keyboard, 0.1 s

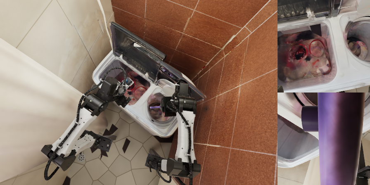R 132 794 146, -36 92 13, 5 16 -98, 4. L -70 754 224, 48 77 41, 65 0 -76, 94. Camera 1392, 0 96 28, 100 0 0

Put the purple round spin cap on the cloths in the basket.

R> x4
